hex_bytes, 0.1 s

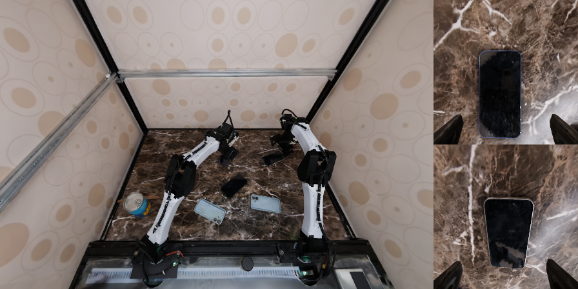R 374 721 557, -1 100 9, 42 8 -91, 94. L 73 724 548, 32 88 34, 74 -1 -67, 93. Camera 798, 0 77 64, 100 -1 0

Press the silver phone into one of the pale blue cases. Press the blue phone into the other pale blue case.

8117F087D7E47FC7FA0008117E58717D880E805012
